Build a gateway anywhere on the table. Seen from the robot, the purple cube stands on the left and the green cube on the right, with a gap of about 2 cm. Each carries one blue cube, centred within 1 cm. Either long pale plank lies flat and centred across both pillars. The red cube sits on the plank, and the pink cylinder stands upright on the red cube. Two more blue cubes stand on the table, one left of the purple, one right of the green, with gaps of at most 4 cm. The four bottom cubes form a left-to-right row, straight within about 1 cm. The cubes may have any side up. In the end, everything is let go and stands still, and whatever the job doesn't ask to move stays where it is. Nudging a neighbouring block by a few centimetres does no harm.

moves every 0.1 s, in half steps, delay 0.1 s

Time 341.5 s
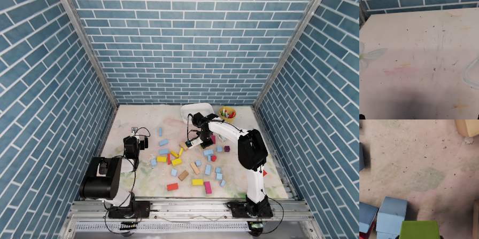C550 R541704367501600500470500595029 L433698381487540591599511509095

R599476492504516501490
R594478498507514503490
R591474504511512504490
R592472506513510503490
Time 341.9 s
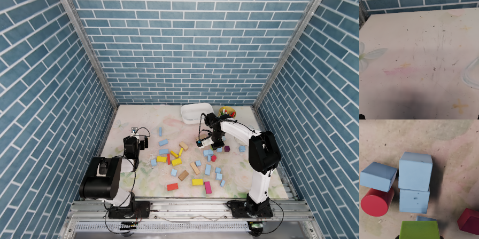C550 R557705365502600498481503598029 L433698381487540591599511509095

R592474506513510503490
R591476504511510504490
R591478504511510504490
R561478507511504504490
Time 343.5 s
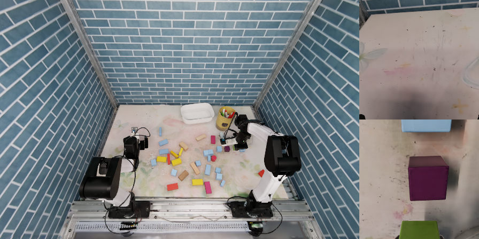C550 R590711367502600503501497600029 L433698381487540591599511509095

R503508516
R503508516
R503510516
R505504513
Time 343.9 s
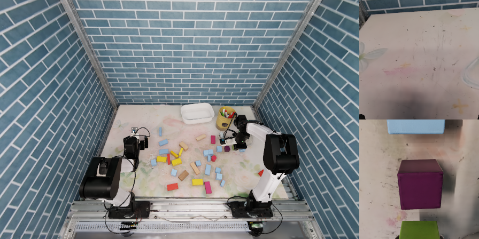C550 R590713369502600504501496600029 L433698381487540591599511509095

R505498511
R504494509
R504492507
R504492507
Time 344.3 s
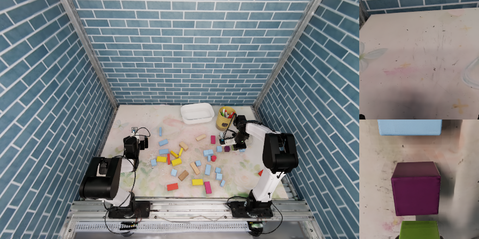C550 R590715369502600504501496600029 L433698381487540591599511509095

R506492507
R506492507
R504492507
R504492507
R506492507
R506492507
R506492507
R504492507
R504492507
R503492505
R501492506
R501492506
R501492506
R501492506
R501492506
R501492506
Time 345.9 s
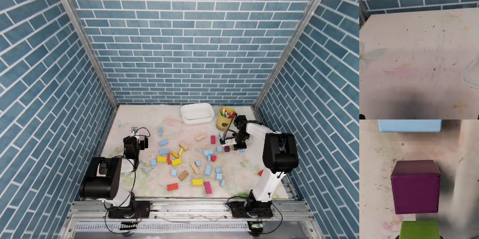C550 R590715369501600504500496600029 L433698381487540591599511509095

R501494504
R500496502
hold
hold
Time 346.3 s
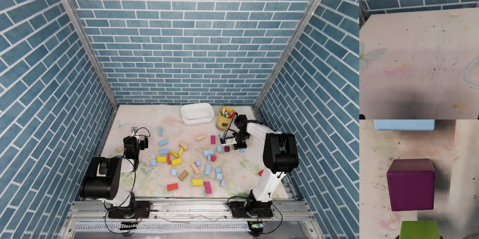C550 R590714370500600505500495600029 L433698381487540591599511509095

hold
R500504498498502500490
R497514495496502499490
R496520493494502499490
R496526491490502500490
R495528489490502500490
R497526488492502500490
R496518493494502499519
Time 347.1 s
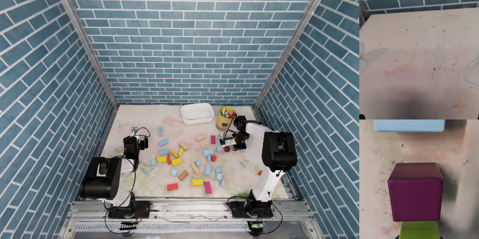C550 R590717369500600501500499600029 L433698381487540591599511509095

R496512493496502499519
R496512493496502499515
R497510495
R497510495
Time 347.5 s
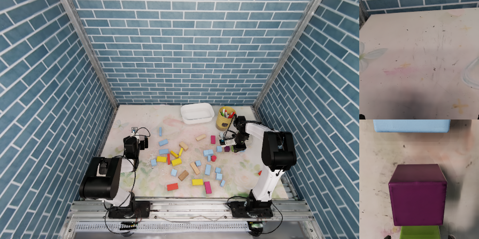C550 R590717369500600501500499600047 L433698381487540591599511509095

R497510495
R497490495
R497470495
R488432490
R477400487498500498500
R454402477
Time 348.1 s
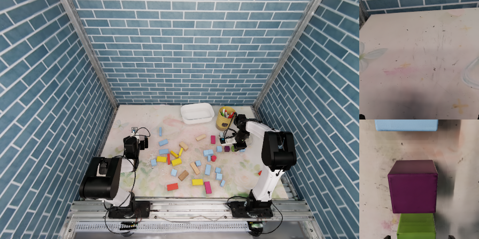C550 R590712370500600500501500600047 L433698381487540591599511509095

R430418469498498500500
R417442459496498499500
R438466462494500499500
R438470469496504499493
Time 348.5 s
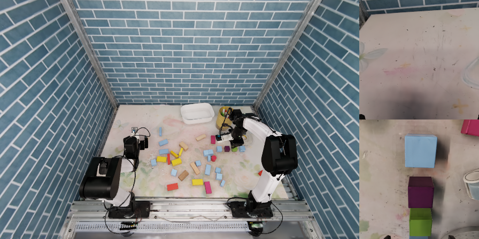C550 R578702367500600499495501600047 L433698381487540591599511509095

R435466474500504498493
R421462477
R434466480
R438466479
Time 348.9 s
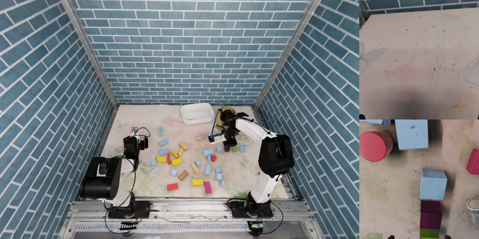C550 R568700365500600498494502600041 L433698381487540591599511509095

R436468477502506500500
R425464476
R440472479
R445486482500504498500
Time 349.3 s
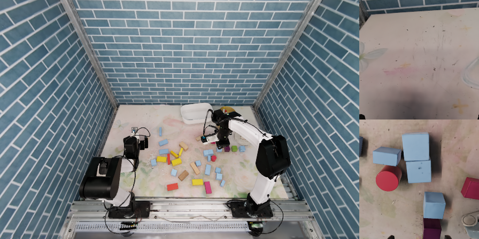C550 R556696363500600500493500600041 L433698381487540591599511509095

R451500484
R448504487500504498500
R459508489
R472518494
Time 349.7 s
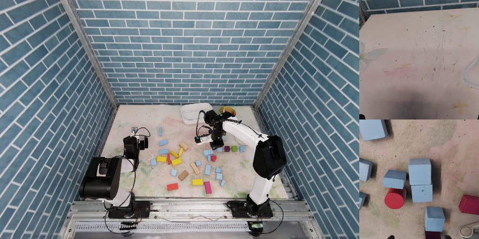C550 R548695361500600500493500600041 L433698381487540591599511509095

R482524504
R483528506
R483528506502502498500
R482524504
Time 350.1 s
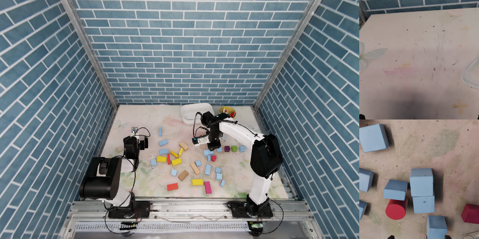C550 R546698361500600499494501600041 L433698381487540591599511509095

R486524503
R492526502
R495528503
R496526501
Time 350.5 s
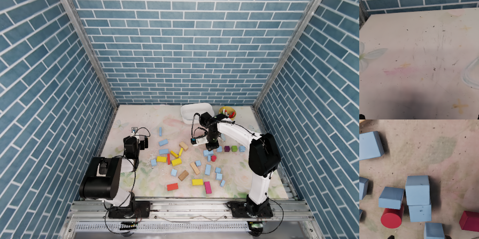C550 R544699362500600500494500600041 L433698381487540591599511509095

R497522497
R499518494
R499514494
R499514494
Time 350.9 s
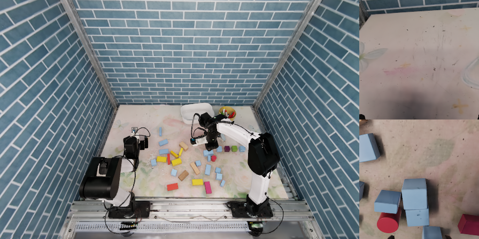C550 R544701363499600501494499600041 L433698381487540591599511509095

R499514494
R501514494
R501514494
R499514494
R500514492
R500514492
R500514492
R500514492
R500514492
R501510494
R500508498
R500508498
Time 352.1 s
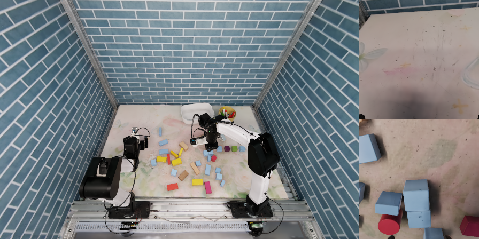C550 R544702362500600500494500600041 L433698381487540591599511509095

R500508498
R500508498
R500508498
R500506498
R502504498
R503504497
R503502497
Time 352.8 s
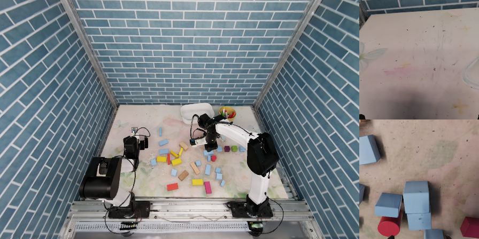C550 R543702362501600500494500600041 L433698381487540591599511509095

hold
hold
hold
R492520502
R483540506500498500500
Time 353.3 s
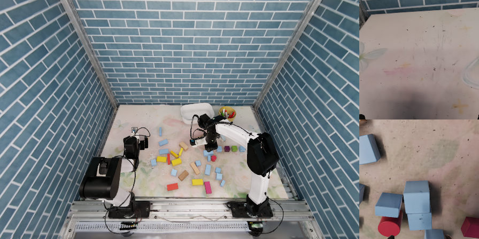C550 R543703362501600500494500600041 L433698381487540591599511509095

R479558505
R480564504
R488550503
R493534506
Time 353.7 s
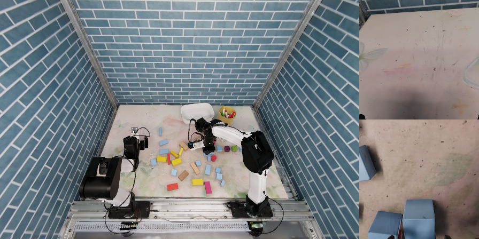C550 R541712361502600498493502600041 L433698381487540591599511509095

R495524507
R495524507
R497524505
R497524505
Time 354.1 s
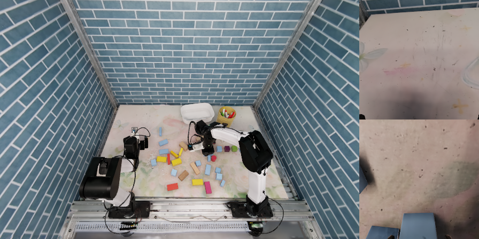C550 R541716361501600500493501600041 L433698381487540591599511509095

R499516504500500500475
R497508505500500500475
R498504502500500500486
R498504502500500500487
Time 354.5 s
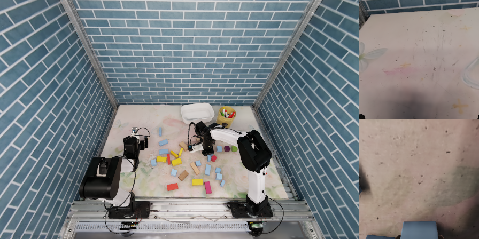C550 R541718361501600500493501600029 L433698381487540591599511509095

R498504502500500500488
R498504502500500500487
R498486502
R498468502
R500430502
R503394503
R540384503504502501490
R580384501505504503490
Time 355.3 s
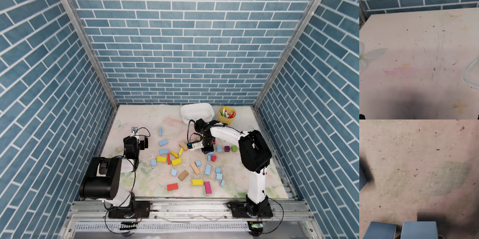C550 R540710363501600500493500600029 L433698381487540591599511509095

R606410497504506501490
R616438499
R607466493500500498490
R597476493502496500490
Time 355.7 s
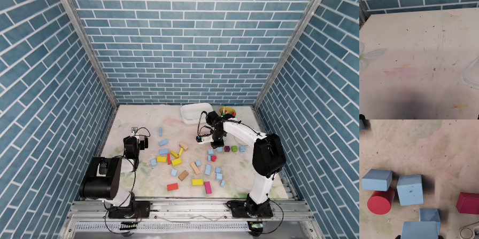C550 R556700364501600501500499600029 L433698381487540591599511509095

R594472498504496501490
R585466504509496502490
R572478513509496502490
R559490516509494502490
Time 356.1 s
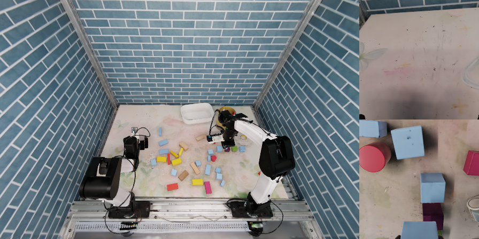C550 R569699365501600501503499600029 L433698381487540591599511509095

R549500518507494503490
R534496513507494503490
R518502515507494503490
R507510513504494501490
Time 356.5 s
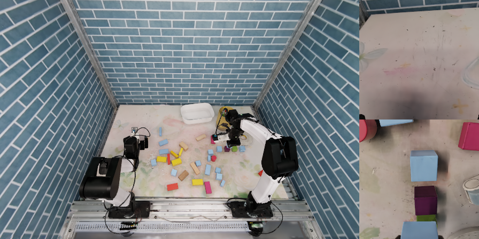C550 R576700367501600503503497600029 L433698381487540591599511509095

R505514513
R505516513
R507514511
R506512509
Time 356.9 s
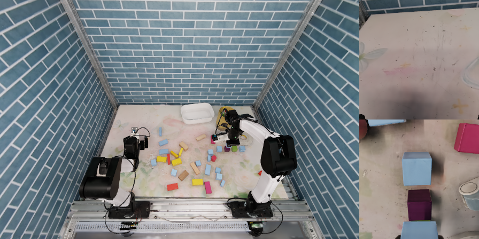C550 R576703369501600504501496600029 L433698381487540591599511509095

R506512509
R506514509
R508510507
R509504502
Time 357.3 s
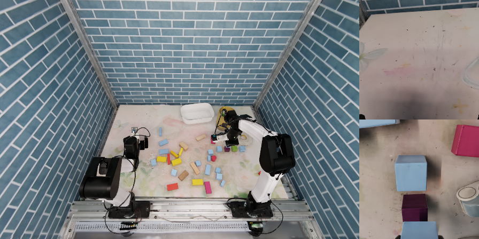C550 R575705370501600504501496600029 L433698381487540591599511509095

R508498500
R508496500
R508496500
R508496500
R508496500
R508496500
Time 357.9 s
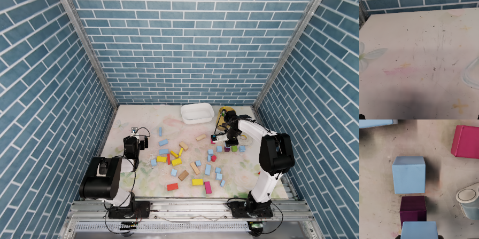C550 R575706370501600504501496600029 L433698381487540591599511509095

R508496498
R504496499
hold
R500496498
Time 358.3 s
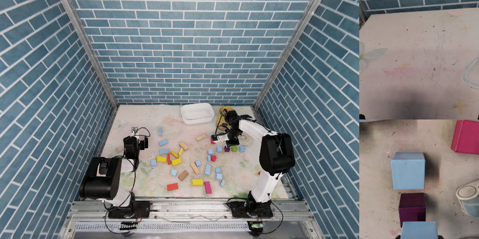C550 R577706371501600504500496600029 L433698381487540591599511509095

R500496498
R500496498
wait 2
R500496498
hold
R500496498
R500496498
R498496498
R498494500
R498494500
R498494500
R498494500
R494502499498502502490
R491510496496502501490
R490518494494502501490
R490524492492500500490
R490528492491500498490
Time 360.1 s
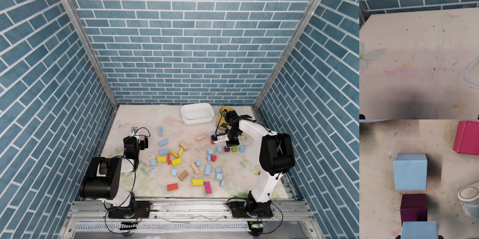C550 R576706370500600504500496600029 L433698381487540591599511509095

R492532492489502498490
R494530493489502498519
R494524493491502498519
R495520495494502499515
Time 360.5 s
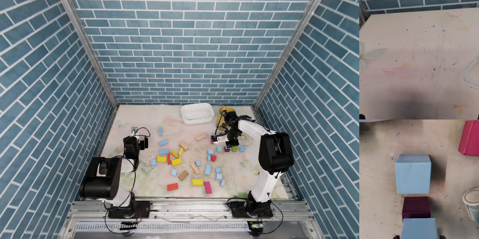C550 R576708370500600501500499600046 L433698381487540591599511509095

R495516495
R495516495
R493516495
R495498495
R495480495
R493460495
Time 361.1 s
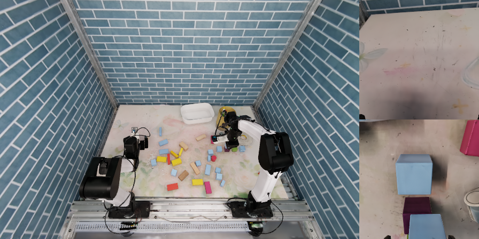C550 R577708369501600500500500600047 L433698381487540591599511509095

R494444501
R491444498498516500500
R490446494498528500500
R483454487498542500500
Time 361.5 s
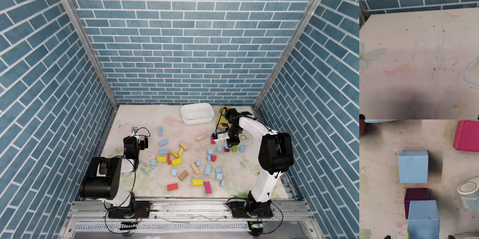C550 R576702370501600500503500600047 L433698381487540591599511509095

R474458485500550500500
R466464483500554500500
R460468484500558500500
R460472486502560500500
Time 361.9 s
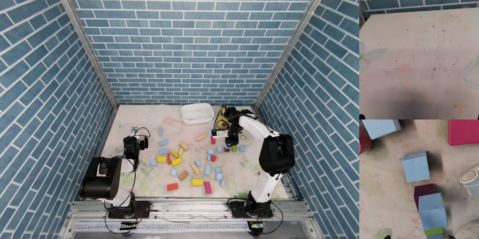C550 R573697367501600498527502596047 L433698381487540591599511509095

R460474486502560500500
R458478487502562500500
R458480487504562501500
R459482489504562501500
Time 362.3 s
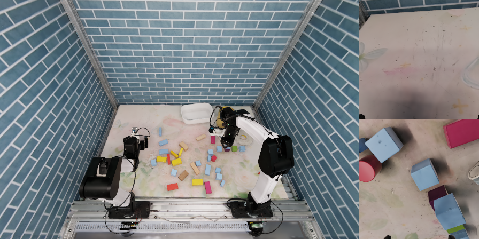C550 R568695364501600497552502586047 L433698381487540591599511509095

R459482489504562501500
R458488485502562502500
R458490485502562500500
R458494485502562500500
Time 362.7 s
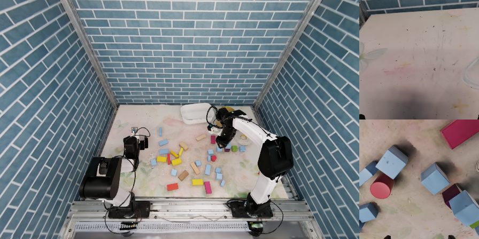C550 R563694363501600498571501571047 L433698381487540591599511509095

R458498487502562500500
R461504490502562500500
R462510494502562500500
R465520500504562499500
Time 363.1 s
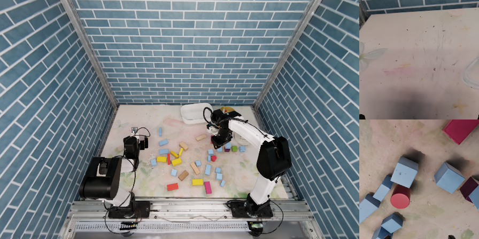C550 R557694360501600498587500549047 L433698381487540591599511509095

R466528505504560499500
R475528510502546500500
R481530515502542500500
R485534516502538500500
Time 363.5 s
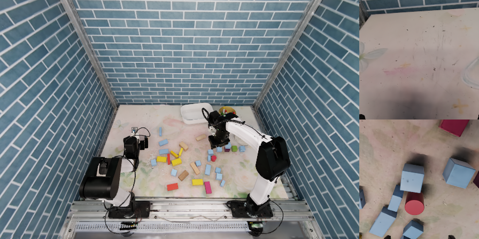C550 R554695360500600499596500526047 L433698381487540591599511509095

R485536514502534498500
R484534512502528498500
R485532514502520498500
R487532513500512498500
